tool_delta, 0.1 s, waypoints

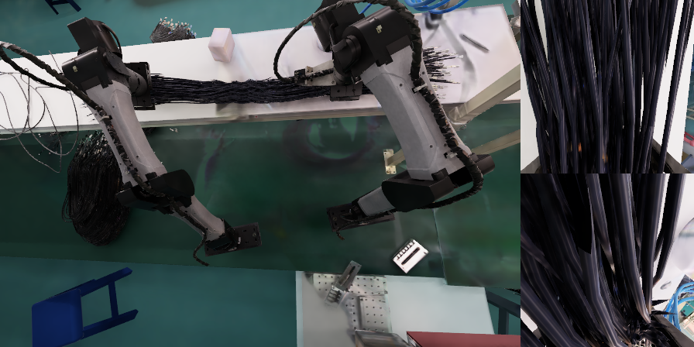R 148 475 359, 19 87 45, 4 -47 88, 71. L -396 475 381, -28 84 46, 3 -47 88, 74. Camera 942, -13 96 25, 99 14 0

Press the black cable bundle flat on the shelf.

R496504494497499499522 L499502495499499500519
